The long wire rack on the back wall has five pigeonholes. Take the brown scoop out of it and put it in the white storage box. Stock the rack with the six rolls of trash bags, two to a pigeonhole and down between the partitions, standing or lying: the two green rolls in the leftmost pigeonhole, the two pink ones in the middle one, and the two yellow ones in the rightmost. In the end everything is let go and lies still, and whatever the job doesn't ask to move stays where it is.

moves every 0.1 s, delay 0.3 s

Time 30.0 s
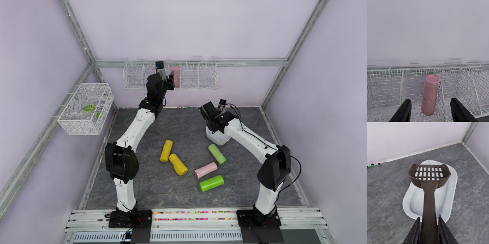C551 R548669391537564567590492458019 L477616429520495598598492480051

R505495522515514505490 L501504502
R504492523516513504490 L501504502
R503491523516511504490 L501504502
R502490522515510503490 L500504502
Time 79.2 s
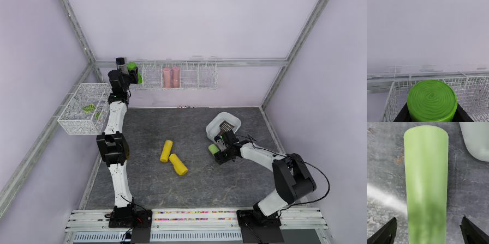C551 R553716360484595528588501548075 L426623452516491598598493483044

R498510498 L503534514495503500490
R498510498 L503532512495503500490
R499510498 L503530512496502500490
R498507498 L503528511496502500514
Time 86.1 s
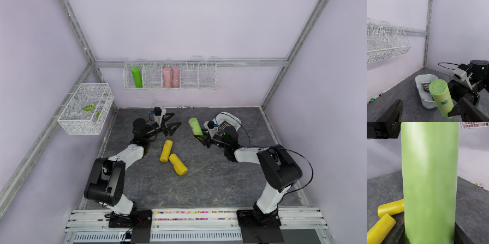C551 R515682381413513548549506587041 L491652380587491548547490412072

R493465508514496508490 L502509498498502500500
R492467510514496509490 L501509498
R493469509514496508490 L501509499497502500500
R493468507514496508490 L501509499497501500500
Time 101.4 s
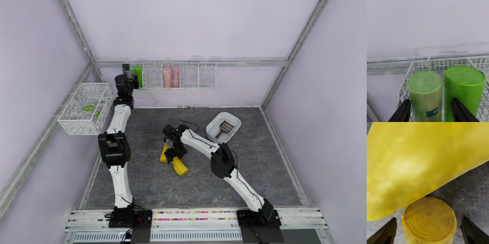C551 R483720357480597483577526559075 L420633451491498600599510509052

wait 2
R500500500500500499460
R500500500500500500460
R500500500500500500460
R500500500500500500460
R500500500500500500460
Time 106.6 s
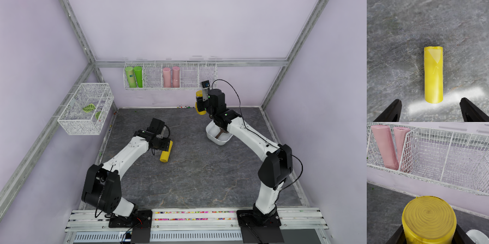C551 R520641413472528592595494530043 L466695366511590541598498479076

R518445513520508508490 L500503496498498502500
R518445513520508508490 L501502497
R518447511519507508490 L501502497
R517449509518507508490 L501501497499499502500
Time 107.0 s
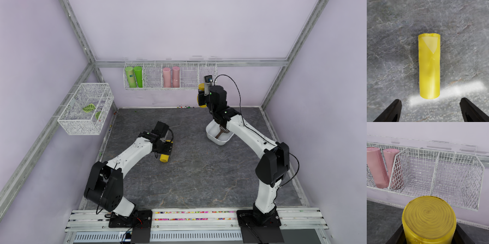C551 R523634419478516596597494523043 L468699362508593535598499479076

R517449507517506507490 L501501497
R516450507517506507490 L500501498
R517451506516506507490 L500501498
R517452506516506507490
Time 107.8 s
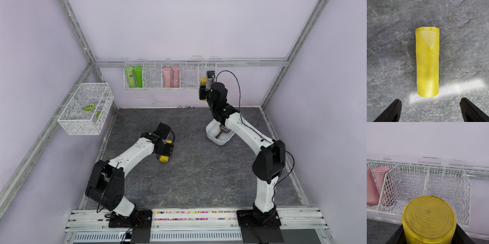C551 R526628424484506599599496516043 L469701360507594533598500479076

R512461499512503505490
R512461499512503505490
R511464499511503505490
R508471499509502504490
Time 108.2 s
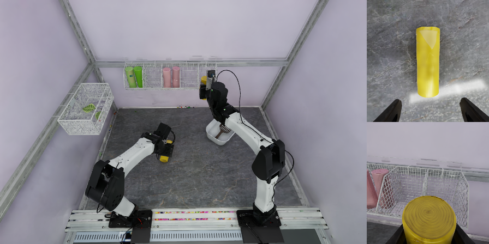C551 R526627424485505599599496515043 L469701360506594533598500480076

R505481498507501503490
R501489498504500502490
R500495498
R500498498
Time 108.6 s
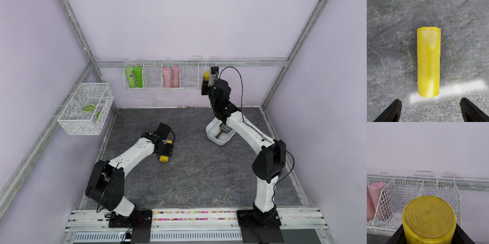C551 R529620425488497599599498512043 L469701360506594533598501480076

hold
hold
hold
hold
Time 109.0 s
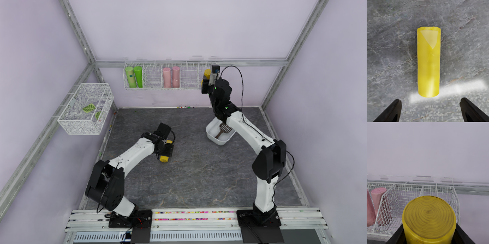C551 R529618425488493599599499512043 L469701360506594533598501480076

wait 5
R500501504 L501502501499500500500
R500501510500499501490 L501504501
R500501524501498502490 L500511503
R501501539502497504490 L500518504
R499507538501497503490 L500518504
R495522543498496502490 L500524503
R492530545497495501490 L500526504
R490526546498494502490 L500527505
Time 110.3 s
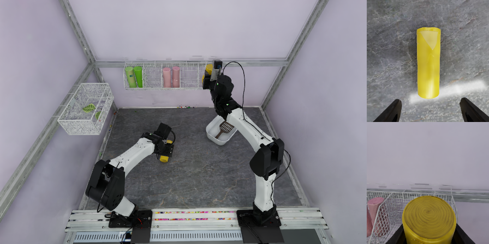C551 R531612430488488599599501512043 L469702361506594533598501480076

R491534543498493501490 L500527505
R493538537497493500490 L500525505
R492540531496493500490 L499522505
R491532523496494500490 L499518504
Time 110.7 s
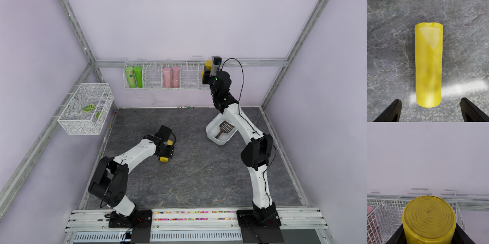C551 R531616444486486598599504515043 L469709361505595532598501480076

R491529518497495500490 L499518504
R493526516498496500490 L498519503
R494525515498496500490 L498520502
R496525516498497500490 L498519502
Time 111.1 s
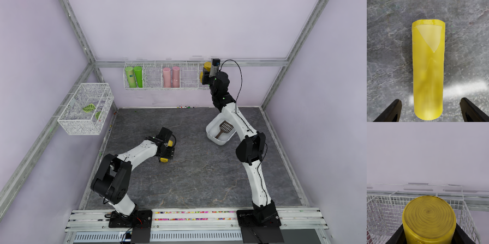C551 R531623450482488598598504519042 L469712362506594533598501480076

R497524514498498500490 L498515502
R497524513 L498514502
R496525512 L497515500
R496525513 L497516500
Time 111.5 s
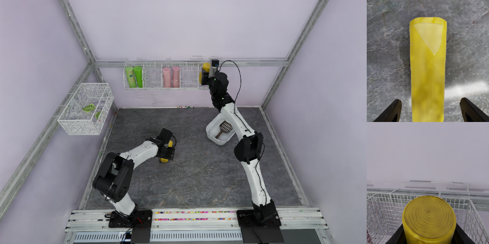C551 R530625452479487597598504521042 L470715363506594533598501480076

R497523512 L496517500
R497520510 L497516500
R498517508499499501514 L497514500
R499515508499499501513 L496512499
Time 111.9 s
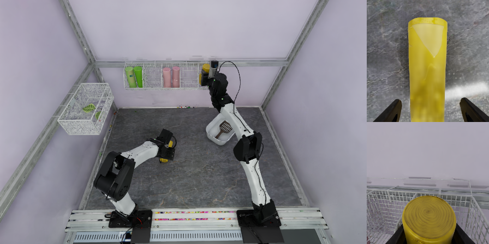C551 R529627453479488597598504522042 L470716363506594534598501480076

R498515508499499501512 L496511499
R498517508 L496511499
R499519508 L496511499
R499521508496500499500 L497509499
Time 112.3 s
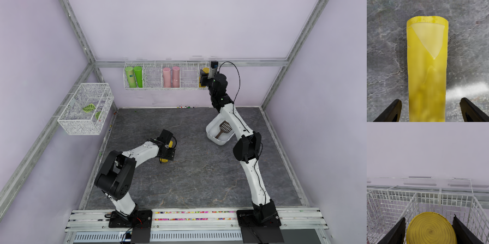C551 R529627453478487597597504522054 L470718363506594534598501480076

R500518507496500499500 L498505499
R500513505497500499500
R501507502
hold
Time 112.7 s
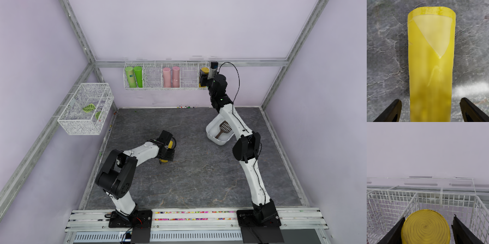C551 R529630455478487597597505523054 L469720363505594532598501480076

R500498498
R500498498
R500498498
R500498498
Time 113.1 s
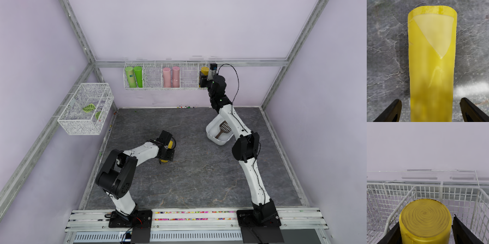C551 R529632456477489597597505523054 L469720363505594533598501480076

R500497498
R500497498
R501494498
R501494498
R500492497
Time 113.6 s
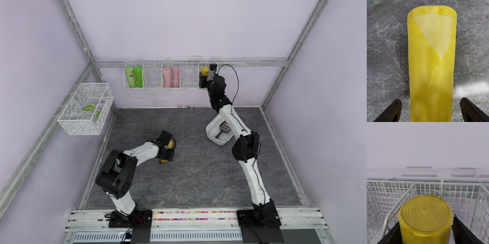C551 R529634456477490597597505523054 L469720363505594533598501480076

R501493498
R501493498 L500500500500500500460
R500493498 L500500500500500500460
R501493498 L500500500500500500460
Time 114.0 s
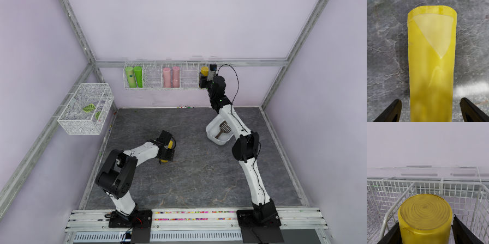C551 R529634456477490597597505523054 L469720363505594533598501480076

R501493498 L500500500500500500460
R500493498 L500500500500500500460
R501493498 L500500500500500500460
R501489496502501500500 L500489499
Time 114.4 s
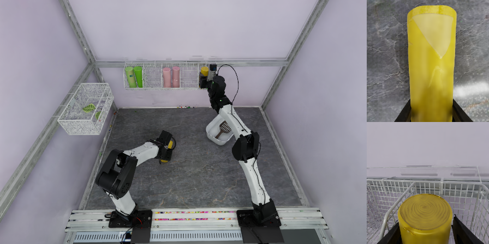C551 R529634456477491597597505523054 L469720363506594533598501480042

R502484494503501501500 L500478497
R503473487505501501500 L500456495501500499490
R504467481506500501500 L502435495502501498490
R505466471505500501500 L511430505509503491490
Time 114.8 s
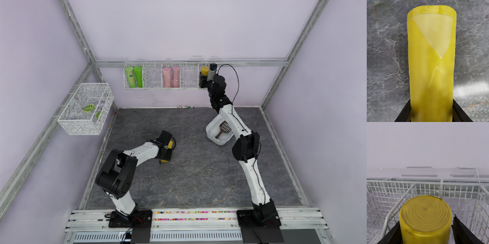C551 R529633456477490597597505523054 L469720363505595532598501480042

R506464462505500501500 L518437510514505486490
R506474457504500501500 L519459509514507485490
R507482456503500501500 L521472510513508485490
R504492461502499500500 L520478512513508486490
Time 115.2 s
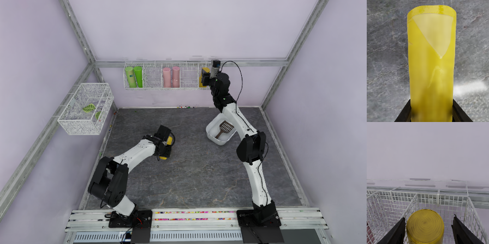C551 R532623448477489597597505523054 L470703362511592537598497479042

R497507464501495500517 L522477515515508485490
R492518465500490500517 L523473519518508484490
R489525466500487500509 L524470520519509484490
R485527466501483501500 L525467522520509484490
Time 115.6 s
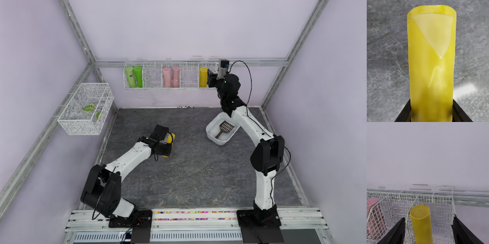C551 R537616434478487597597505523058 L473700362522589540596488473042

R483525466502480502500 L527465523522510483490
R483522470502481502500 L525466521521510484490
R483522469502480502500 L525464521522510484490
R486523468502479502500 L526462522523511484490
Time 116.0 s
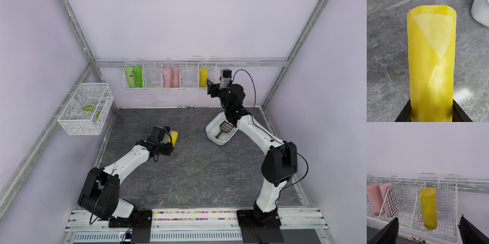C551 R535624421465490593593505535071 L478698365536580548591479465042

R488523471502480502500 L525461521523510485490
R487524470501480502500 L525460520524511485490
R486525467501479502500 L526459520525511485490
R487525469500480502500 L524460519523511486490
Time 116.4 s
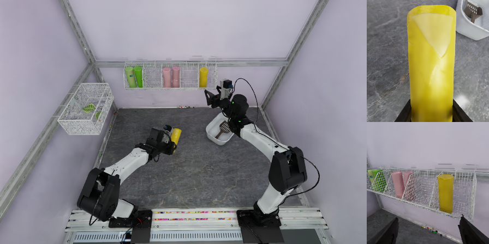C551 R533631412451490587587506550071 L482696368547571552587474457042

R487525467500479502500 L524460519524511486490
R488526466500479502500 L525461519525512486490
R489526468500480501500 L523466517523511488490
R488527466499480501500 L523466516523512488490
